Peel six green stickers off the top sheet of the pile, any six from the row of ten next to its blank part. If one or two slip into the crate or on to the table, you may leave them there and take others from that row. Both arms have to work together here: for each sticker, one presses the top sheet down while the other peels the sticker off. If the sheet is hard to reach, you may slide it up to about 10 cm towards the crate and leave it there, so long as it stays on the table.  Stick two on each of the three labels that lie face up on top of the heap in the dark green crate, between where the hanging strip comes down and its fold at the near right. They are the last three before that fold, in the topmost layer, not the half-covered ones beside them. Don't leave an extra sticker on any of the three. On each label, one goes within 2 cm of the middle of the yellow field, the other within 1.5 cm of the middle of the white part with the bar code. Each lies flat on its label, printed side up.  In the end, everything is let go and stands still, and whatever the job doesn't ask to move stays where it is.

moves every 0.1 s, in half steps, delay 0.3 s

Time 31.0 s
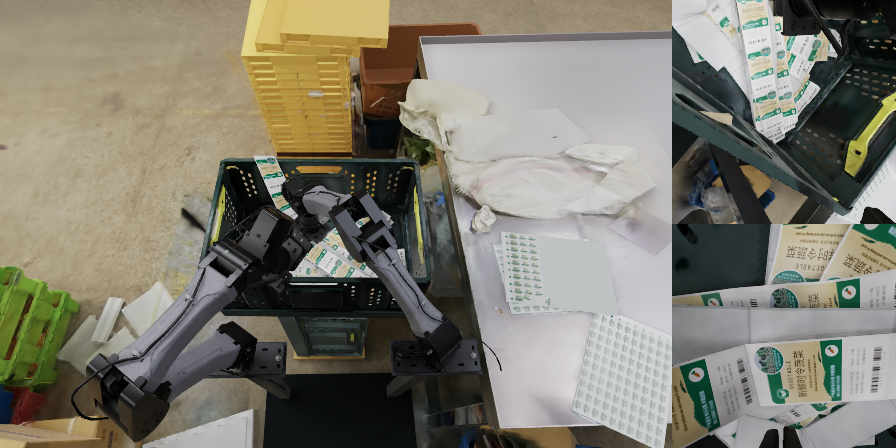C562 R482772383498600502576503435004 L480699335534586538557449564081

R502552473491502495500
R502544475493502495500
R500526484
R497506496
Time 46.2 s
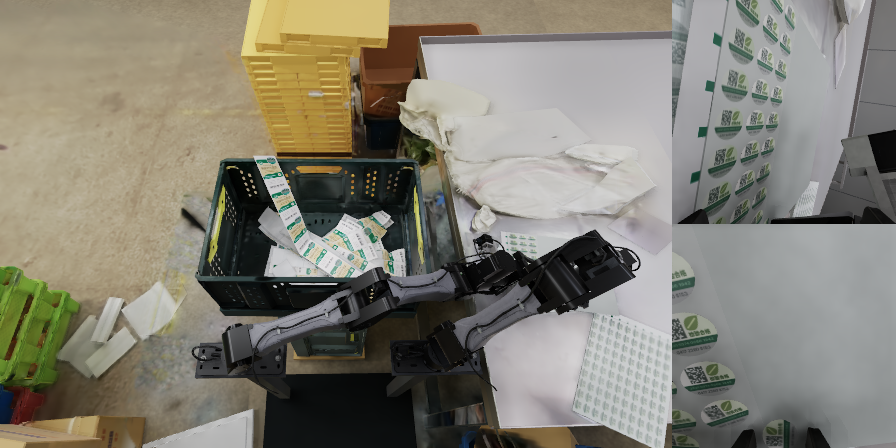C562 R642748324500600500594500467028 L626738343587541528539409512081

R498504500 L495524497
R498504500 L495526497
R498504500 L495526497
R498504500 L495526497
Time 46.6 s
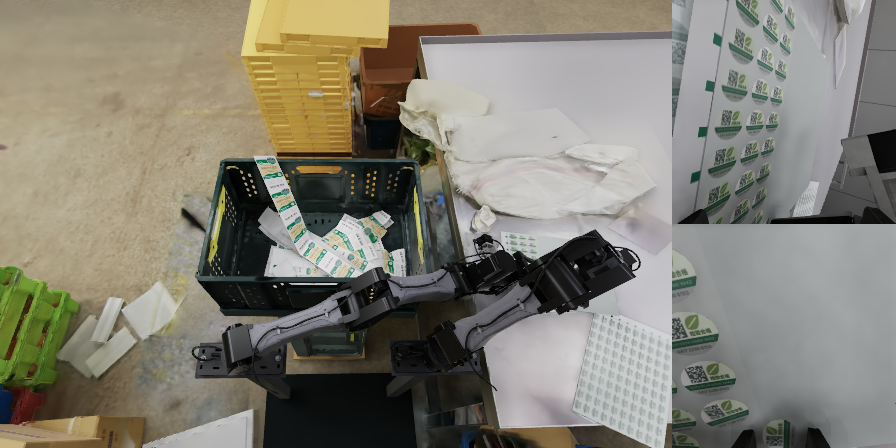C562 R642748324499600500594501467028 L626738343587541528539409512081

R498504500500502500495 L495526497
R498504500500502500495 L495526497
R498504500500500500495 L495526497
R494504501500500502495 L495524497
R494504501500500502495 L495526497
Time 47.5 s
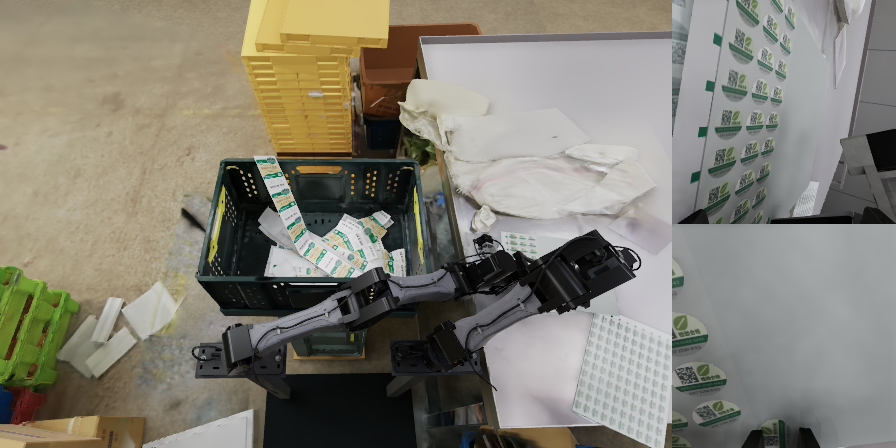C562 R642748324500600498594499467018 L626738343587541528539409512081

R490504502503500504495 L495524497
R490504502503500504495 L495526497
R490504502503500504495 L495526497
R490504502503500504495 L495524497
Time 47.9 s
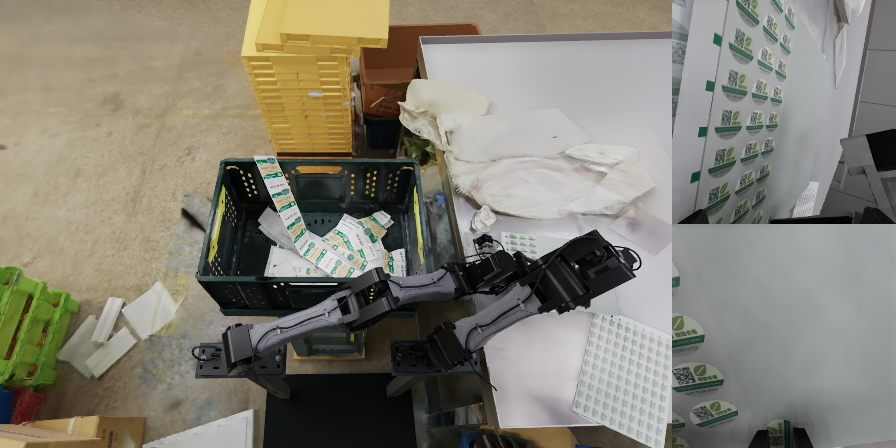C562 R643748324501600498594499467013 L626738343587541528539409512081

R490504502503500504508 L495524497
R490504502 L495526497
R490504502 L495526497
R490504502 L495526497
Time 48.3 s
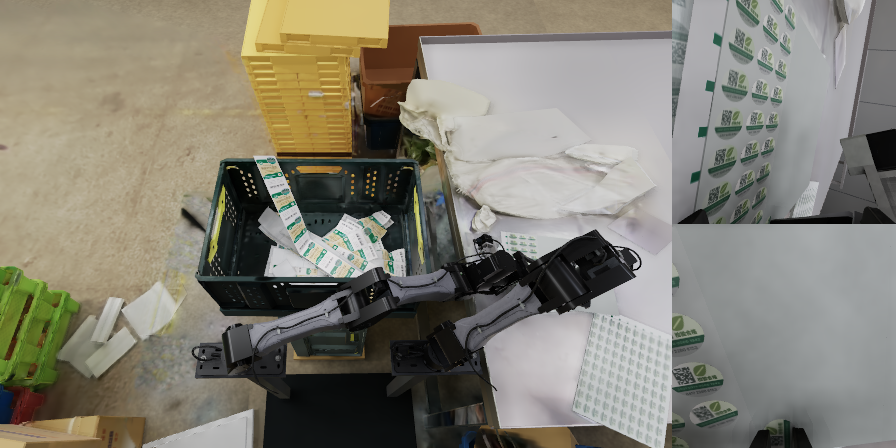C562 R643748324501600498594499467013 L626738343587541528539409512081

R490504502 L495526497
R490504502 L495526497
R490504502 L495524497
R490504502 L495526497
R490504502 L495524497
R490504502 L495524497
R490504502 L495526497
R490504502 L495526497
R490504502 L495524497
R495492505502500500500 L495526497
R499480506504500497500 L495524497
R503468508505500493500 L495524497
R509456509506500489500 L495526497
R510452511508500489500 L495526497
R512448510508500487500 L495524497
R516450510508500487500 L495524497
R520450509506500485500 L495524497
R522450509506500485500 L495524497
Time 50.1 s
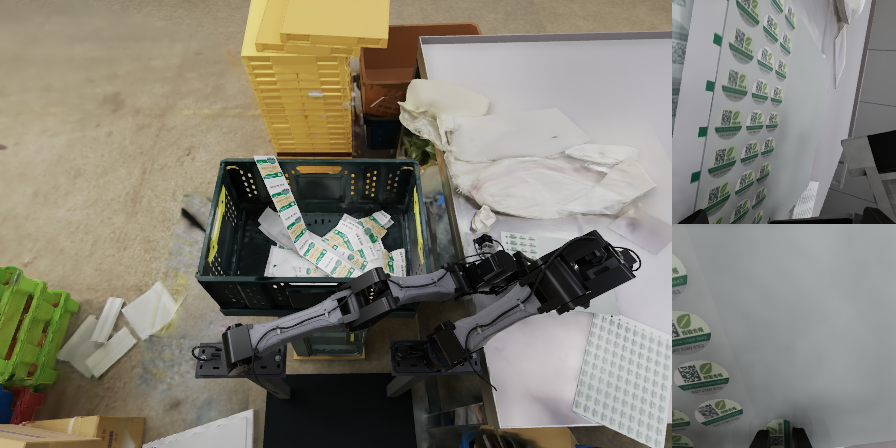C562 R642748324500600499594500467013 L626738343587541528539409512081

R522450509506500485500 L495526497
R522450509506500485500 L495526497
R522450509506500485500 L495526497
R522454509504500485500 L495526497
R519466505502500488500 L495526497
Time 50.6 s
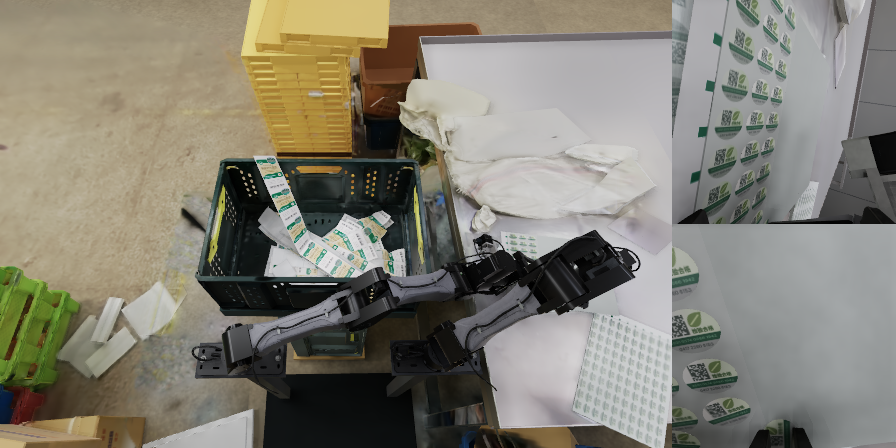C562 R641748324500600500594500467013 L626738343587541528539409512081

R513480504501500492500 L495524497
R510492500 L495524497
R508496499 L495526497
R508496499 L495524497
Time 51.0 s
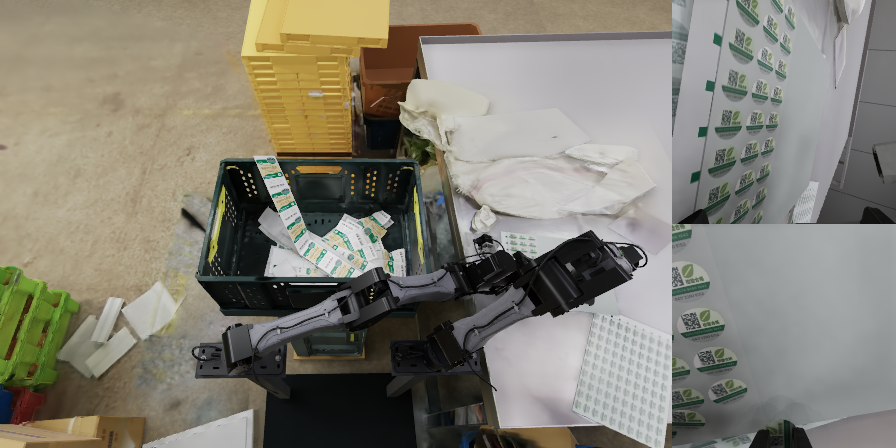C562 R643742325505600503594496467013 L626738343587541528539409512081

R508496499 L495526497
R508496501 L495524497
R508496499 L495526497
R506496501 L495526497
R506496501 L495524497
R506496501 L495524497
R506496501 L495524497
R506498501 L495526497
R505498503 L495526497
R505498503 L495526497
R505498503 L495524497
R504498501 L495524497
L495526497
L495526497
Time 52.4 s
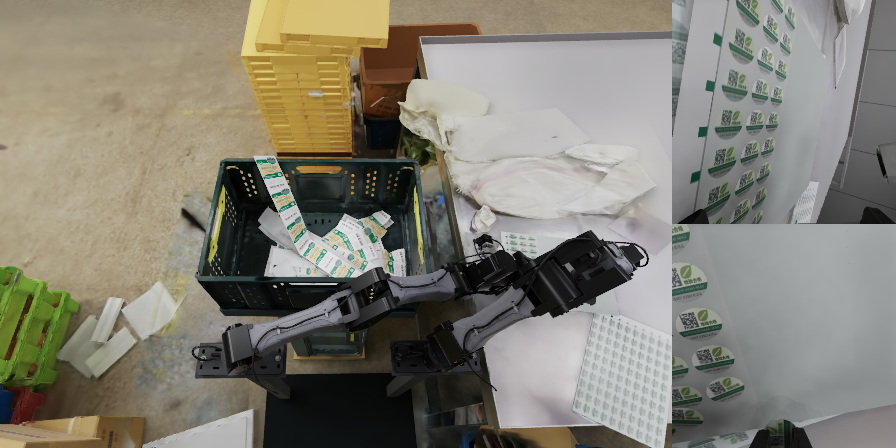C562 R644742325506600503594495467013 L626738343587541528539409512081

L495526497
R504490499 L497506496498502502500
R508478497 L500488498500502500500
R510468497 L502458498500502498500
R503466493 L504428499501502494500
R494476489497500507500 L504422499501502494500
R490482485497500509500 L502394500503502491500
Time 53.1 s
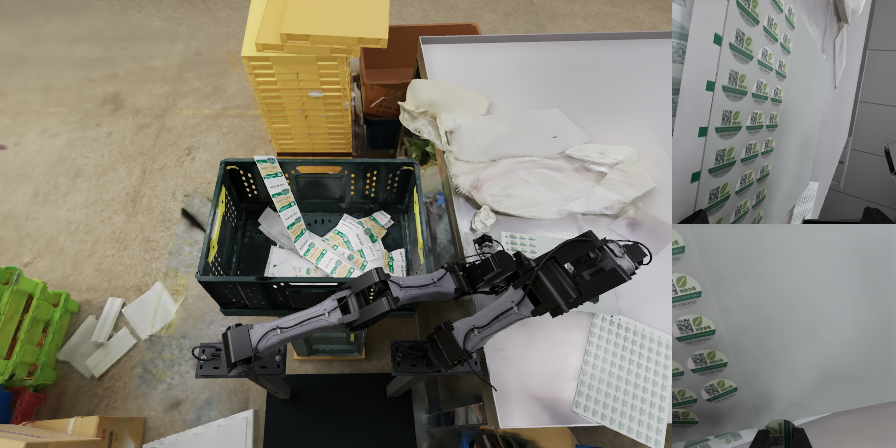C562 R646740326508600504594494467013 L626738343587541528539409512080

R489482483497500509500 L502364500504500489500
R492482485497500509500 L502344502504500485500
R490486487497498507500 L509344507507498481500
R488494490497498507500 L514344512509498476500
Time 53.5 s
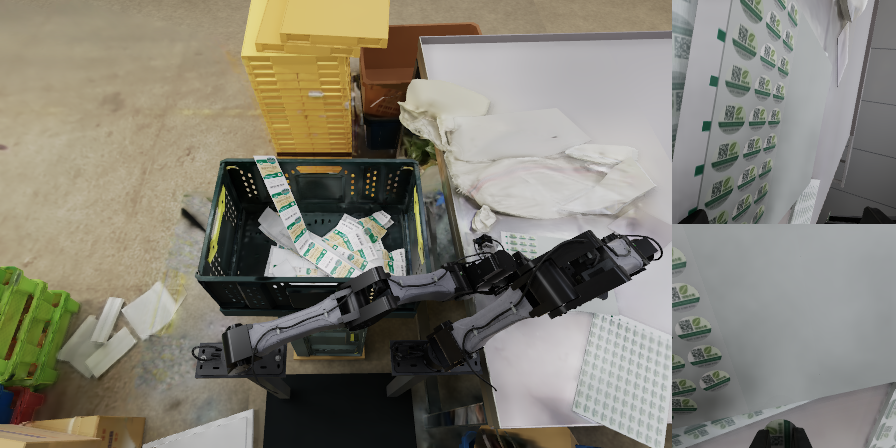C562 R648735326509600504594493466013 L625738342586544526542410513080

R484500488497498507500 L519344517512498472500
R486502490497498507500 L521344519512498472500
R489502492497498507500 L521344519512496472500
R489504492497498507500 L521342519512496470500
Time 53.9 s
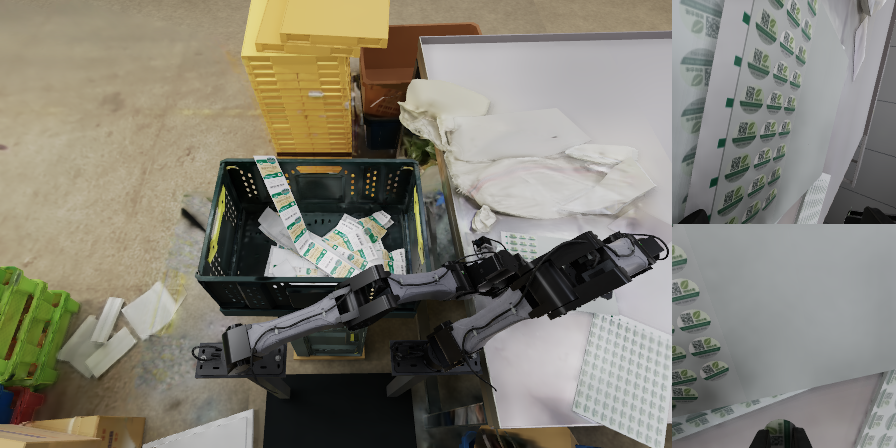C562 R648733325509600504594493466013 L623739340584549524546413515080

R491502491 L521346521512496470500
R495502495 L523346521513496468500
R497502496 L524352523513496468500
R500488498 L513344516512498470500
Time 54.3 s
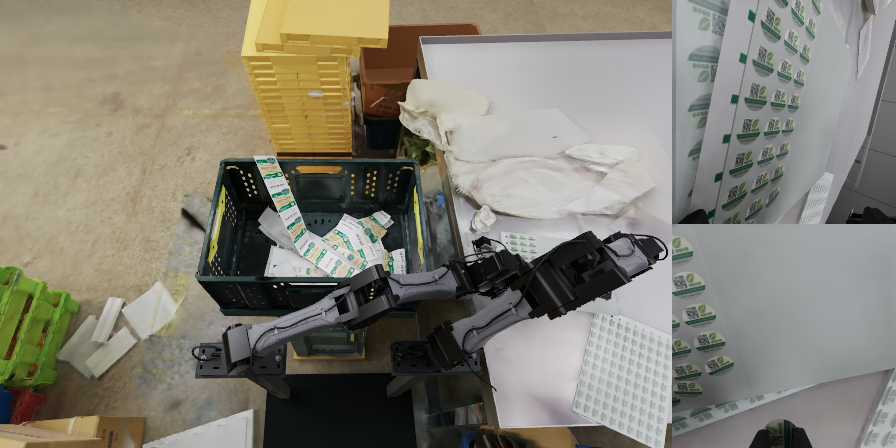C562 R647733325507600503594494467013 L623738340583550524548414515080

R502476500 L502350512510498474500
R504476499 L496390511509498480500
R492466503 L479434505505498491500
R479458505 L466478501502498502500
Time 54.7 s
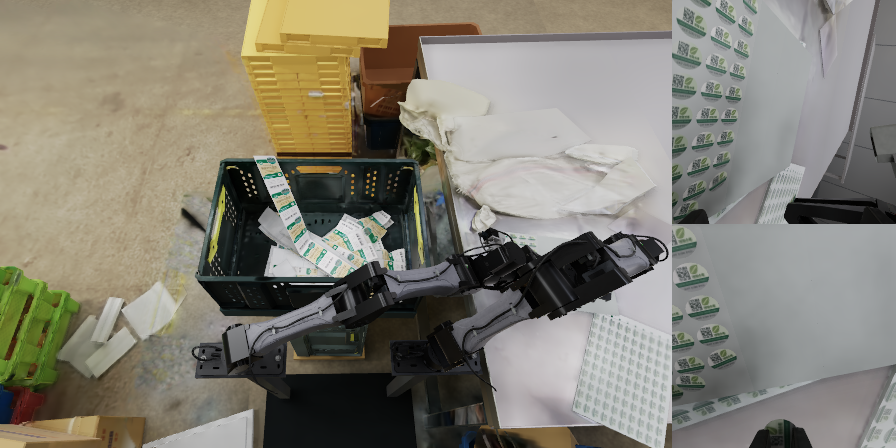C562 R647732324506600502594495467013 L624719340588541525539409513080

R458456517500498502500 L449494496500498510500
R445458527 L444476492501498506500
R429472537499498504500 L438452491501498504500
R417488537497500507500 L436438490502498502500
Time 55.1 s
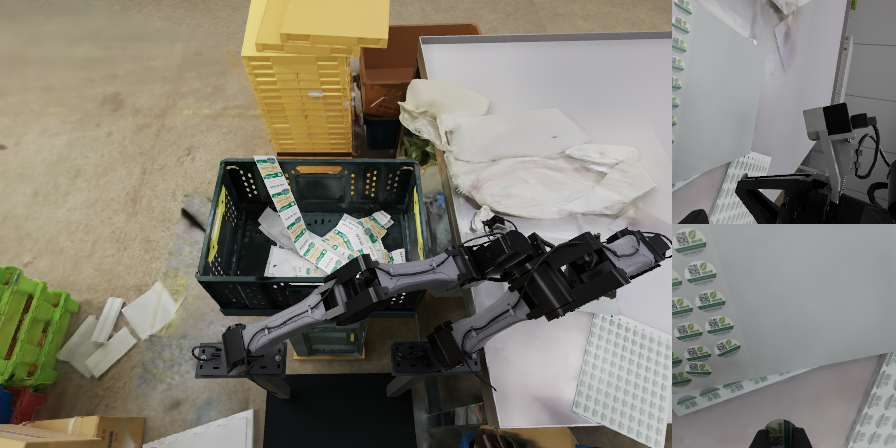C562 R646726324506600503594495467013 L620708339588540525538408512080

R423506524496502511500 L450452493
R424512518496504511500 L442474493501498506500
R426510519495506509500 L434498490498498514500
R428508519497504509500 L432514490497498519500
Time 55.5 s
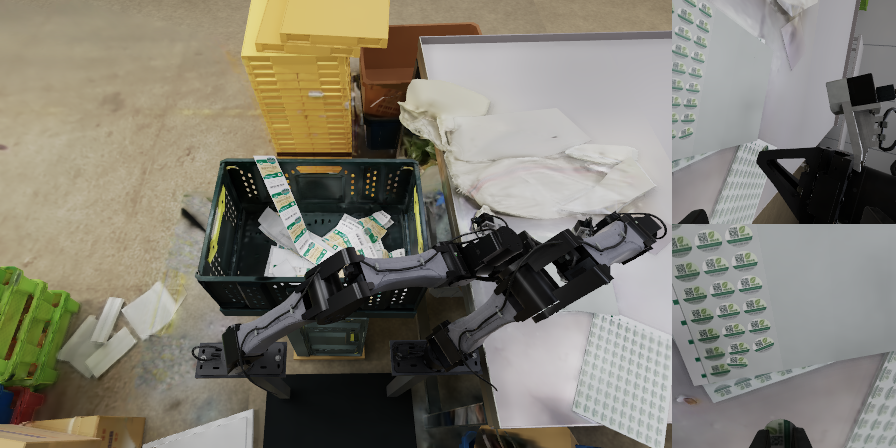C562 R638719330509600504596493471013 L611698337587542525540409513080

R429506523497504507500 L426508491497498519500
R430506521497506507500 L420506492497496519500
R428510519495506507500 L418510492495496519500
R428508519495504509500 L415514497495494519500
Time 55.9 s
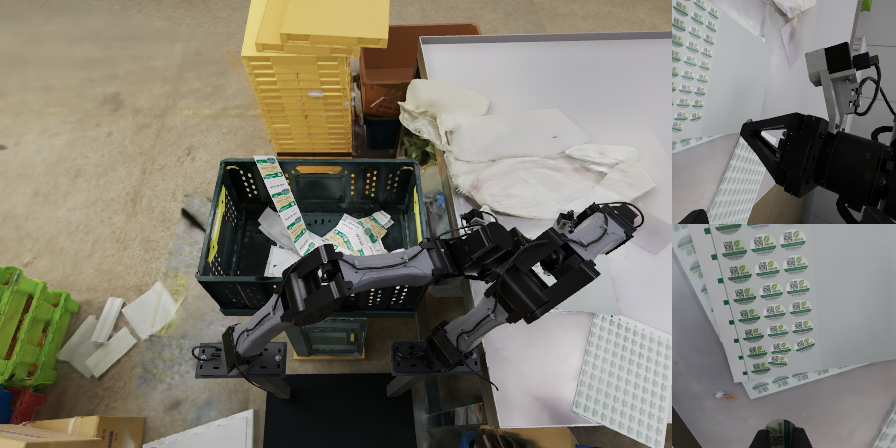C562 R628718334507600504596495473013 L600691334586545525543411514080

R428508517495504507500 L411522502493492519500
R429508515495506507500 L406530504493490519500
R427508515495506507500 L403534513493486519500
R429508515493506507500 L402534519493484517500
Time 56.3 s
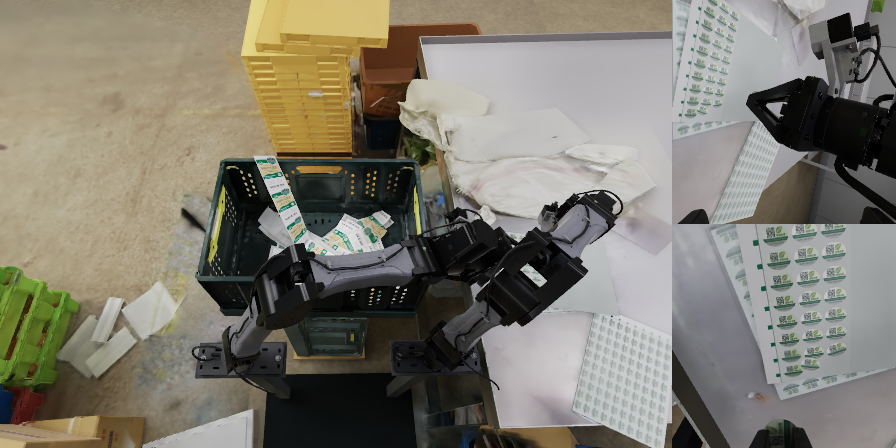C562 R621716339506600504596495474013 L589687331583550525547413515080

R431510515493506507500 L402534521493482517500
R446514504493506507500 L428536521494484515500
R448514502493506507500 L428538521494482513500
R446512504493506505500 L420544522494480513500
